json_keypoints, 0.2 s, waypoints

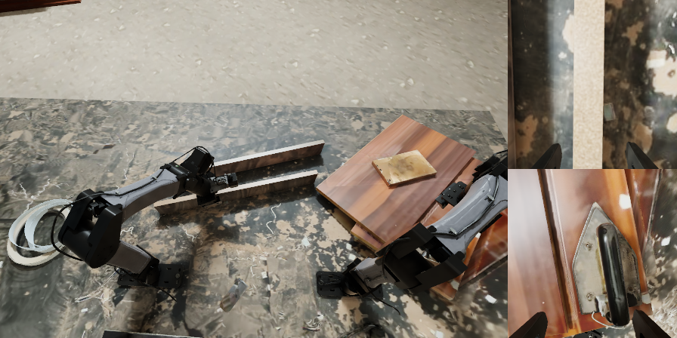R 158 -561 229, 2 -31 -95, -79 -58 17, 72. L 266 124 59, 19 -37 -91, -96 -28 -9, 55. Camera -116 -23 897, 51 2 -86, 4 -100 0
{"right": {"points": [155.5, -524.0, 342.6, 194.6, -534.7, 220.6, 121.5, -588.2, 236.5]}, "left": {"points": [243.9, 168.2, 168.1, 230.7, 114.0, 55.6, 302.1, 134.7, 61.9]}}

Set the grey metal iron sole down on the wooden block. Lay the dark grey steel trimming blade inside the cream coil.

{"right": {"points": [127.4, -548.8, 346.2, 172.9, -557.3, 226.5, 103.7, -614.8, 238.7]}, "left": {"points": [238.8, 168.7, 170.6, 220.6, 112.8, 57.6, 302.3, 136.7, 64.9]}}
